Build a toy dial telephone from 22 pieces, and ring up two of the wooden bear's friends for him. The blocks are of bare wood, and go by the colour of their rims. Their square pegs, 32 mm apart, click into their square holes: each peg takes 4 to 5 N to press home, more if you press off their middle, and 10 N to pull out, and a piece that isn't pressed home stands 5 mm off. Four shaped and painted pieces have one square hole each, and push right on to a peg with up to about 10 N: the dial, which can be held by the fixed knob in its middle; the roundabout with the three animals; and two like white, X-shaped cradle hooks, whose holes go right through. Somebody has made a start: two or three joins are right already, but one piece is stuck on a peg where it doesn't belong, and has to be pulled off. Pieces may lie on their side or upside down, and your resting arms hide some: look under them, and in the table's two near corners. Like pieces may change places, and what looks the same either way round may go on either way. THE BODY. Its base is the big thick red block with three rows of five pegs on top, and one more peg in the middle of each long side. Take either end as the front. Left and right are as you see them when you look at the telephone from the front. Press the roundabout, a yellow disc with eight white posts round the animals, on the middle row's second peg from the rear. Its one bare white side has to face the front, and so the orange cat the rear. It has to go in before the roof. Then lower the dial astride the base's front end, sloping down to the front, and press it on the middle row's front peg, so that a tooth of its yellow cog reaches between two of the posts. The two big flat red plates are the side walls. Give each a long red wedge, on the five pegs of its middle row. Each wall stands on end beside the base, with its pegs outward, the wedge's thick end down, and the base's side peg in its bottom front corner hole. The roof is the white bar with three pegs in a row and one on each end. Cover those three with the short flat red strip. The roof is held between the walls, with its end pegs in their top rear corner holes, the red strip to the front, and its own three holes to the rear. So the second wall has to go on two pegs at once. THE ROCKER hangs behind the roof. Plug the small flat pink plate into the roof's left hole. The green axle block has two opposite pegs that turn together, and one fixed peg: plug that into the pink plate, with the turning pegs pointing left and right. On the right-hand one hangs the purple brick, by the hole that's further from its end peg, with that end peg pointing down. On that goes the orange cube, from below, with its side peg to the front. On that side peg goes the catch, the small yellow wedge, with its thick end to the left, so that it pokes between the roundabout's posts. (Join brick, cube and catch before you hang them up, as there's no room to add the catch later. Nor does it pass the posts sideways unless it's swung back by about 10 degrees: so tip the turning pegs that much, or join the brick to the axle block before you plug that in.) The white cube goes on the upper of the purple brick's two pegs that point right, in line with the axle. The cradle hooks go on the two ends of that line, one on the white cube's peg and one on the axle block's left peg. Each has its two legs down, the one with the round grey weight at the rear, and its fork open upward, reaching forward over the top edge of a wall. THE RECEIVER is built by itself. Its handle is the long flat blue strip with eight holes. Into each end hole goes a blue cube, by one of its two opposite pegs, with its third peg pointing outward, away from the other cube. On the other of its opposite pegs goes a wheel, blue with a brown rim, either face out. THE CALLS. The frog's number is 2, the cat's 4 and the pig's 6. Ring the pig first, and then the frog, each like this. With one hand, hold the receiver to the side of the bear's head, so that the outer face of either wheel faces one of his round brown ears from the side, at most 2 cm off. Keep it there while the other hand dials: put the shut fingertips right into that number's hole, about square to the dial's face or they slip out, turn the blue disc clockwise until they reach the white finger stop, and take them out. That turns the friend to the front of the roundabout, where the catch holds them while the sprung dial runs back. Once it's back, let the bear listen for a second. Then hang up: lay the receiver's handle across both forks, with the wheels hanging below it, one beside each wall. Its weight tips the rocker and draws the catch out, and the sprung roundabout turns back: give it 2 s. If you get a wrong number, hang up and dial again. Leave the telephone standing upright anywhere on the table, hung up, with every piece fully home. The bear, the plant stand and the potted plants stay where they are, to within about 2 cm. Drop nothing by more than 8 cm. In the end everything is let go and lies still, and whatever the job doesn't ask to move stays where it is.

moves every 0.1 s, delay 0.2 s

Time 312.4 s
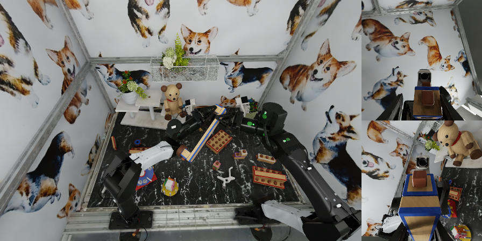C549 R542618360411513544530589535031 L540615369583457535467411468047

R500497500 L466511500504495505509
R500498500 L464514510505491509509
R499501497 L464516518506487513515
R498504495498497499490 L463518519507486516511
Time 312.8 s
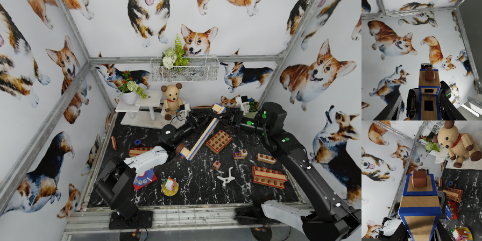C549 R542617361412511546530589536031 L533620367583460538471410467053

R498506494497497499490 L463520518507485519510
R497506493497496499490 L463522518507485520500
R497507493496496499490 L474516512505491515500
R497507492496496499490 L473518511504491515500
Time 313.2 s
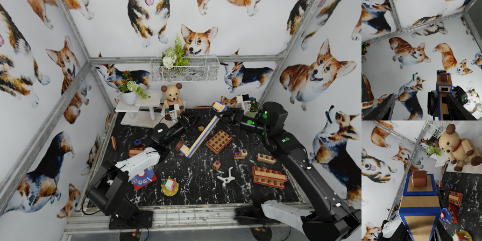C549 R542616362413510547530588537031 L524626372582469548488409461068

R497508493496496499490 L470521511504491517500
R497508492497496499490 L474516508503493513500
R497508492497496499490 L471516508503492514500
R497508492497496499490 L469519507503492516500
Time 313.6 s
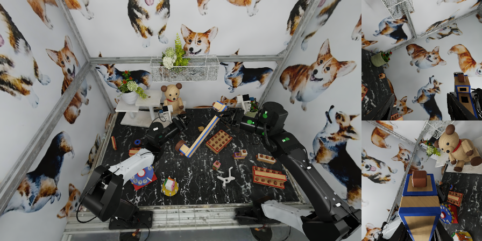C549 R542616362413510548530588537031 L516633377580481557509410458070

R498509492496496498490 L472516506503493514500
R498509492496495498490 L469518506503493515500
R497509492496495498490 L468521505502493517500
R497509491496495498490 L471518504502494514500
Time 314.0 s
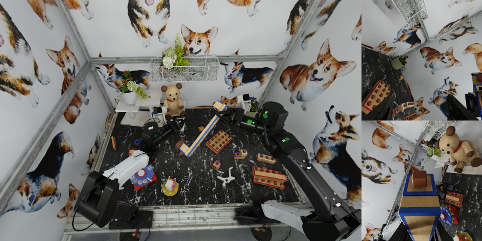C549 R542616362413509548530588537031 L507640380575493565528414459070

R497510492496495498490 L470520504501494516500
R497510492496495498490 L468522504501494517500
R497510492496495498490 L471519503501495515500
R497510492496495498490 L469521503500495516500
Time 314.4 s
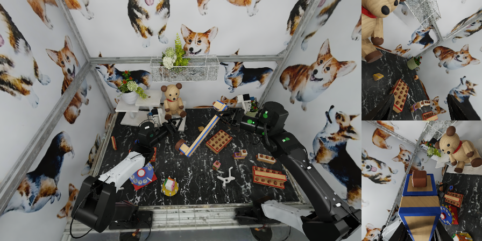C549 R542615362413509548530588537031 L500647381571505571545420461070

R497510492496495498490 L468523503500495518500
R497510492496496498490 L471519503500496515500
R498509494497497498490 L468521503499496516500
R498506496498498499490 L467524504499496518500
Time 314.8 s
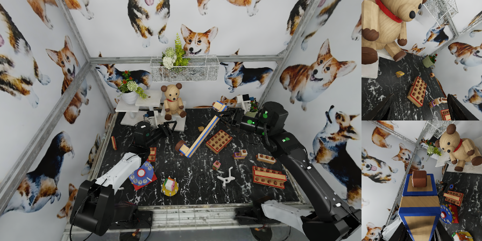C549 R542616362412510547529588537031 L491655383564517575560428465070

R499505496 L471519503499496515500
R499504497 L469520503498497516500
R499504497 L467522503497497518500
R499504497 L470516504498497515500
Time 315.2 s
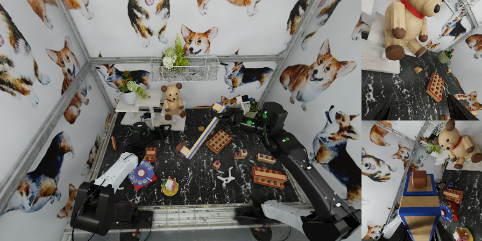C549 R542617361412511546529589536031 L484662384558529576572438469070

R499504497 L468517506497498516500
R499504497 L466517508497499518500
R499504497 L471512509497500515500
R499504497 L469513509496501516500
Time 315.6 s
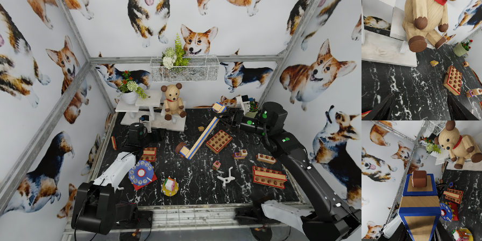C549 R542617361412511546529589536031 L475672384549543576583451473070

R499504497 L468515509495502517500
R499504498 L471511509496501514500
R500504498 L469515509495502515500
R500503499 L467517510493503516500
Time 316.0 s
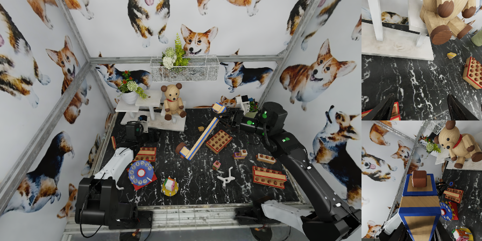C549 R541617361412511545529589535031 L467679386541556572590465475070

R500503499 L470512510495502513500
R500503499 L467514510493503513500
R500503499 L466517509492505514500
R500503499 L470513510493504512500
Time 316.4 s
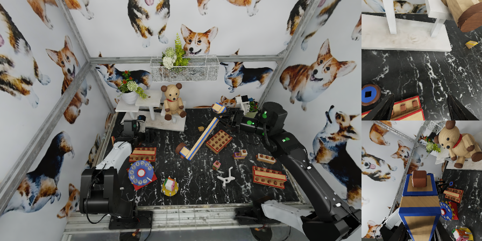C549 R541617361412511545529589535031 L459686388533567566594478475070

R500503499 L467517507492505512500
R500503499 L466519504490507512500
R500503499 L468515505492506510500
R500502499 L466518503490507510500
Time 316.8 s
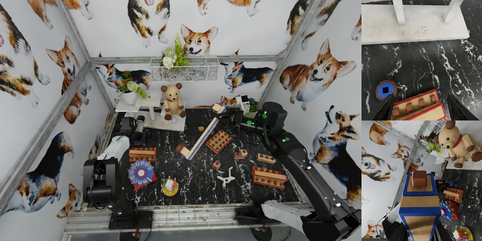C549 R541617361411511545529589536031 L452692390528575560595487472070

R500501500 L466520499489508510500
L469516500490507508500
L471517497490507506500
L475515496491506505500
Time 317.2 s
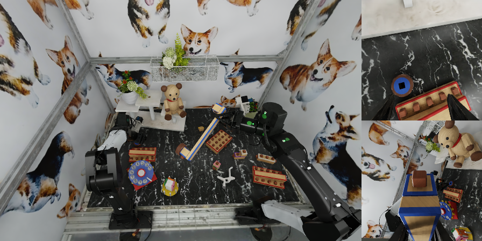C549 R541618361412511545530589535031 L443698391522584549594496465070

L476513497491506504500
L482509497494503502500
L485508498495502501500
L488507499496501500500
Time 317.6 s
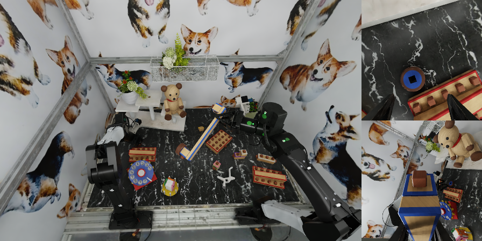C549 R541618361412511545530589535031 L435705390518591538590500457070

L488509501496501499500
L488508502497500498500
L489505502498499498500
L491504503499498498500
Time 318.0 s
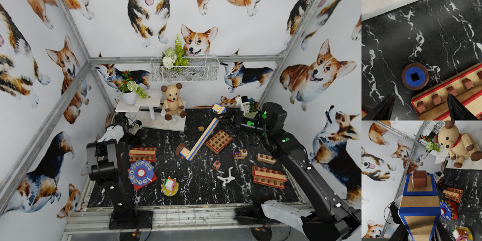C549 R541618361412511545530589535031 L434708389517593534588501453070

L493504504500497498500
L494505505500497497500
L494504506500497497500
L495503505500497497500
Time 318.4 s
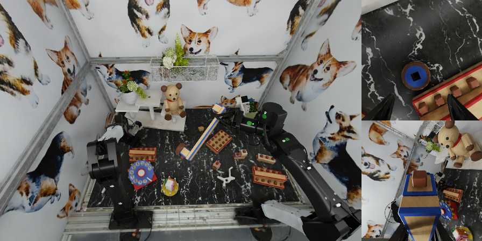C549 R541618361412511545530589535031 L433710389517593532588501452070

L495501505501497497500
L495499505501497497500
L495498505501497497500
L495499504501497497500
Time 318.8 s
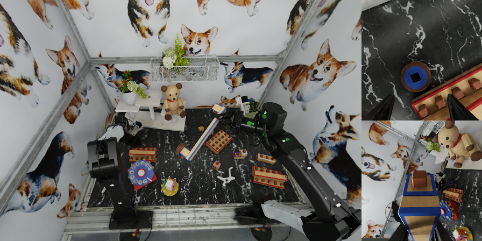C549 R541618361412511545530589535031 L433711389517593531588500452070

L495499504501497497500
L495499504501497497500
L495499504500497497500
L495499504500497497500
L495499504500497497500
L495498503501497497500
L495498503501497497500
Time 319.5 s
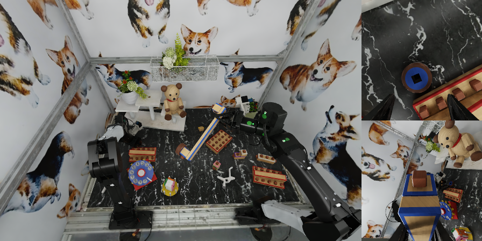C549 R541618361412511545530589535031 L433711390517593532588500452070

L497498502501498497500
L499498503501498497500
L500498503501498497500
L500498503501498497500
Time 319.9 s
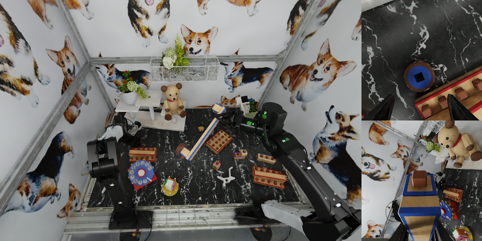C549 R541618361412512545530589535031 L431711390517593532588500453070

L500498503501498497500
L500498503501499497500
L500498503501498497500
L500498503501498497500
L500498503501498497500
L500498503501499497500
L500498503501499497500
L500498502
L500504506
L502510509
L502515510
L503515510
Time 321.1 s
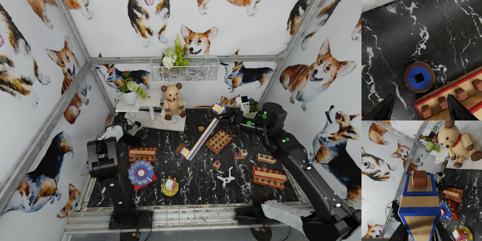C549 R541618361412512545530589535031 L431712390517593532588500453070

L504510509
L504508508
L504508507
L504509506
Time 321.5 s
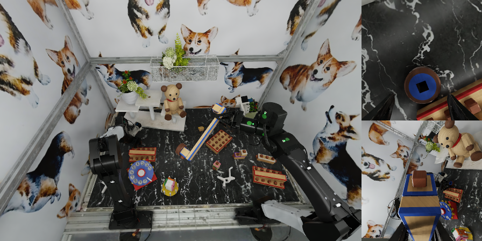C549 R541618361412512545530589535031 L431716392517593532589499454070

L505509505
L505509504
L505508503
L505507501
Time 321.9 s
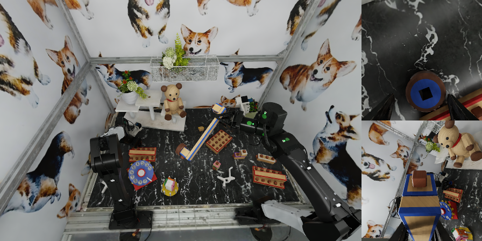C549 R541618361412512545530589535031 L431719393517593533589500454070

L505506500
L506505499
L506505498
L506506497498500498500
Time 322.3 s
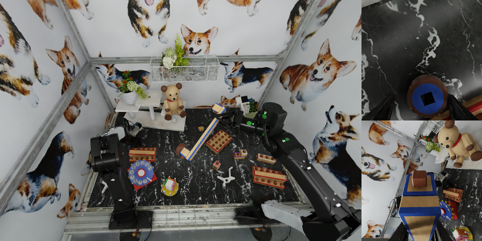C549 R541618361412512545530589535031 L431720395517593534589501454070

L506505497
L505505497
L505505497
L505505497
L505505497
L505505497
L505505497
L504504497
L504503498
L503502498
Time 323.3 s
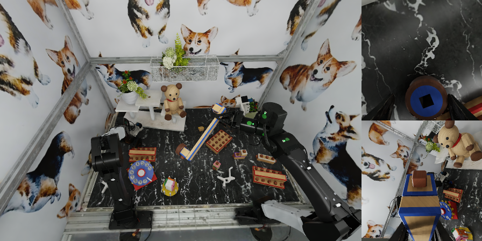C549 R541618361412512545530589535031 L431720395517593533589500454070

L502502498
L502501498
L502501498
L502501498
L502501498
L502501498
L501501498
L501501498
L501501498
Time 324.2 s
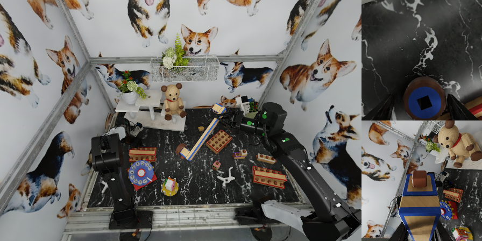C549 R541618361412512545530589535031 L432721395518593533589499454070

L501501498
L500501498
L500501498499500500460
L500501498499500500460
L500501498499500500460
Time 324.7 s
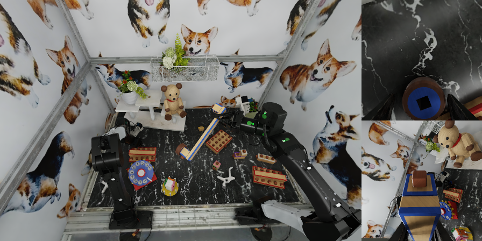C549 R541618361412512545530589535031 L432721395518593533589499454061

L500501498499500500460
L500501498499500500460
L500501498499500500460
hold
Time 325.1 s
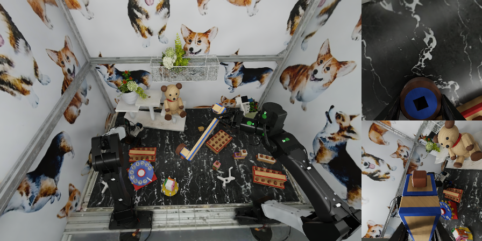C549 R541618361412512545530589535031 L432721395518593533589499454051

hold
L500501498
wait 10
R495504499502498499490 L500494499
R489508497504495499490 L500487500
R478516494509491498490 L502474501500500499490
R470520491513488497490 L503461503501500498490
R468519489516487498490 L513452509503498494490
R471513488518488499490 L522444516506496489490
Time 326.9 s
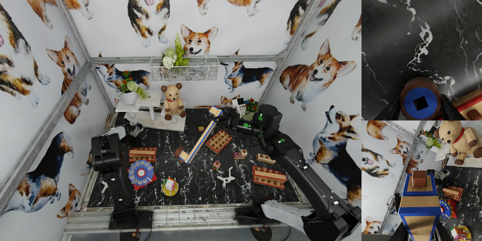C549 R537622360409512540529588539031 L433720392520594528589495455051

R477506490517490500490 L527445518507495488490
R481502490517492501490 L531445516506495485490
R482502490516492501490 L533446514505494484490
R484504490514493501490 L532447512504494483490
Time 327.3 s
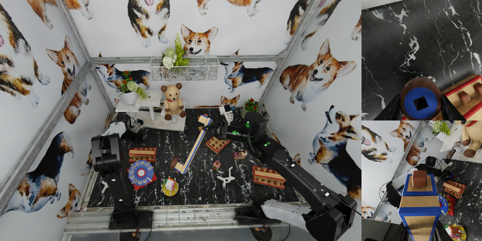C549 R528630356405511530525582551031 L439711393527593525589486458051

R485503493512494501490 L534445511504493483490
R485501495510495501490 L535443509503493482490
R486499496509496501490 L534444508503494483490
R488498499507498501490 L534442507503494482490
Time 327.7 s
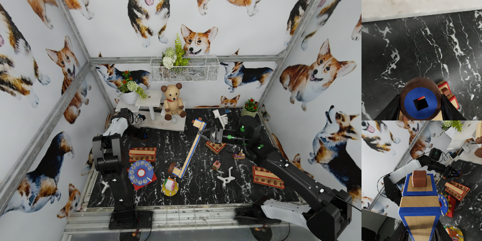C549 R523633353403508523521577561031 L448703394539589524589471464051

R491497502505499501490 L535441504502494482490
R493496504504501501490 L533443503502495482490
R496496504503501501490 L534441501501495482490
R498494502503501501490 L534440499500495482490
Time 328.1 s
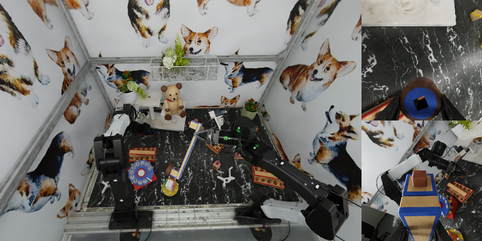C549 R519633352402507520518574564031 L458693395551583521585455472051

R499493502503501501490 L532441498500496483490
R499493502503501501490 L532440496499496483490
R499493502503502501490 L532439493498496482490
R499493502503502501490 L530441492498496483490
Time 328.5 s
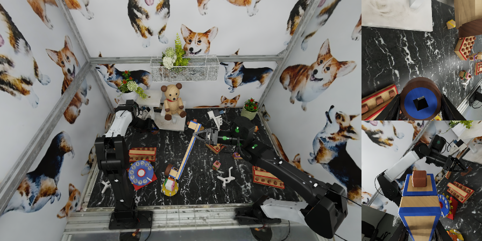C549 R518634352402507519518574565031 L467683393562576518578441481051

R499493502503501501490 L530440489497497483490
R500493502503501501490 L530439488497497483490
R500493502503501501490 L528440488497498483490
R500493502503502501490 L528440485496498483490
